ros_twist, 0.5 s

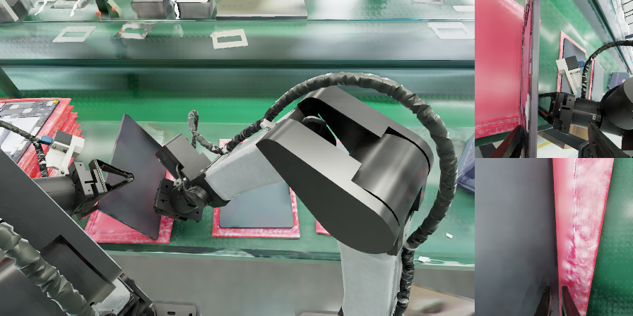R 219 194 25, 10 64 -76, 5 -77 -63, 12. L 196 244 152, 58 -53 -62, 12 -70 71, 66. Camera -79 -8 573, 64 7 -76, 6 -100 -3

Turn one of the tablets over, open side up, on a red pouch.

right_twist: {linear: {x: 0.114, y: -0.022, z: 0.233}, angular: {x: -0.38, y: -0.29, z: -0.10}}
right_gripper: {position: 0.011}
left_twist: {linear: {x: -0.001, y: -0.001, z: 0.000}, angular: {x: -0.01, y: 0.00, z: 0.00}}
left_gripper: {position: 0.065}
